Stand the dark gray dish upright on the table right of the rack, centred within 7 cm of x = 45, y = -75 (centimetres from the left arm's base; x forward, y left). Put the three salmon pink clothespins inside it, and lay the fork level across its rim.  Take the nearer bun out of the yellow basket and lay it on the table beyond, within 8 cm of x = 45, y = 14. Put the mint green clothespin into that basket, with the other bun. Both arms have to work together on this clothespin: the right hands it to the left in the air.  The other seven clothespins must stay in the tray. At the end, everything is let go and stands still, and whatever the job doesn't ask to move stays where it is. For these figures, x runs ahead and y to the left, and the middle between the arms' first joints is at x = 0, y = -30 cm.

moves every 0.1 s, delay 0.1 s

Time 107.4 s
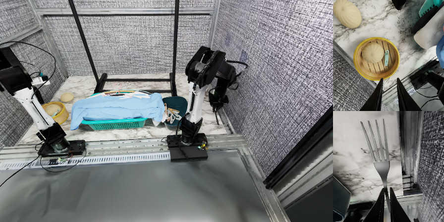C541 R571653421498600498599502486010 L335630413525596514585485449026

R500492499
R501492500
R502493501
R502496501
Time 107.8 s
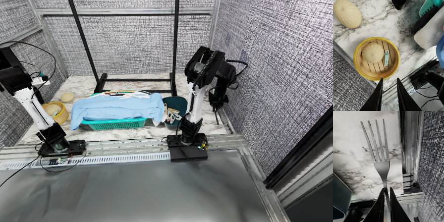C541 R571651421499600499599501486010 L335630413525596514585485449026

hold
hold
hold
R498491511
R496481523499498500490
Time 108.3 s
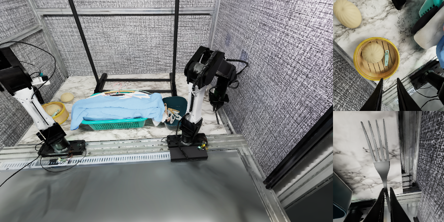C541 R571651421499600499599501486010 L335630413525596514585485449026

R494479536499497500490
R489486541498497501490
R486496536496498503490
R485503535496500503490
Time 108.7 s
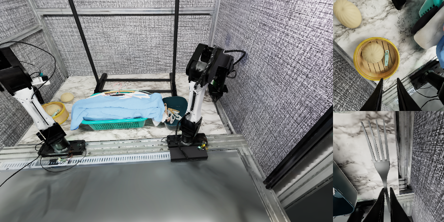C541 R569643437501600501600499493010 L335630413525596514585485449026

R487504537496500502490
R488506539497500502490
R488507541497500501490
R488507541497500501490
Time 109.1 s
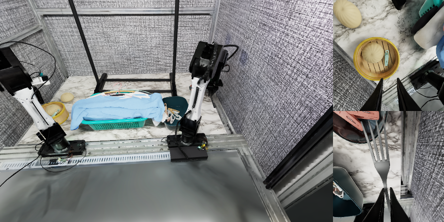C541 R567642448500600501600500495010 L335630413525596514585485449026

R488507541497499501490
R488508541
R488508540497499501490
R488509536497499501490
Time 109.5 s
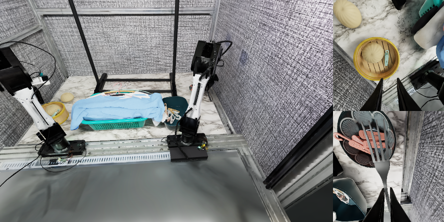C541 R564642463500600501600500499010 L335630413525596514585485449026

R487509536497499501490
R487509535496499501490
R488510532496499501490
R489514526496499501490
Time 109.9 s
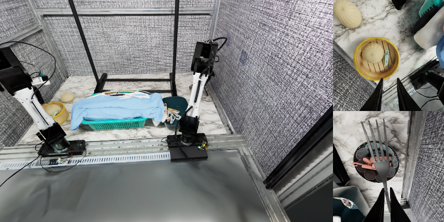C541 R561642478500600502600500502010 L335630413525596514585485449026

R490518518495499501490
R491519515495500501490
R492518513496500501490
R492519509497500501490
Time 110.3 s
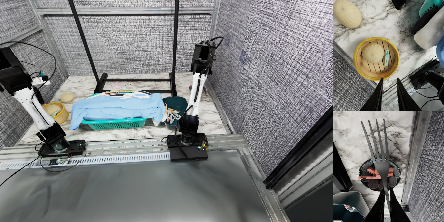C541 R560644483500600501600500503010 L335630413525596514585485449026

R494519505497501501490
R494520505497501501490
R495522506
R495523507
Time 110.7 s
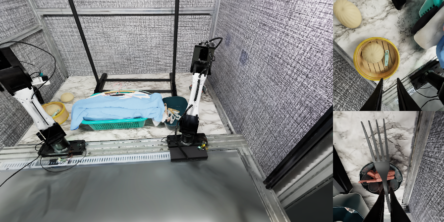C541 R559646483499600499600501503010 L335630413525596514585485449026

R495521508
R495517508
R496515507
R496514506
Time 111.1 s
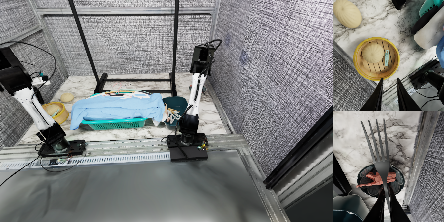C541 R559648483499600498600501503010 L335630413525596514585485449026

R496514505
R496514505
R496514505
R496512504
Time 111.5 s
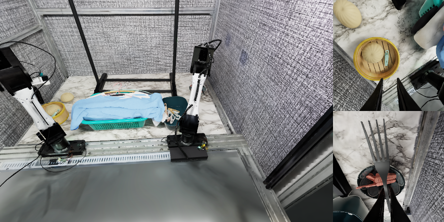C541 R558651484499600498600501503010 L335630413525596514585485449026

R498508503
R500502502
hold
hold
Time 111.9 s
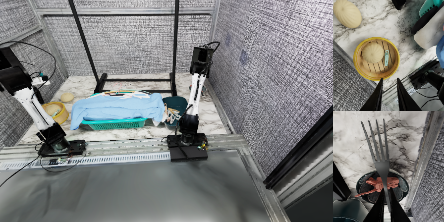C541 R558652485499600498600501503010 L335630413525596514585485449026

hold
hold
R500499499500500500516
R500499500500500500516
R500499500500500500514
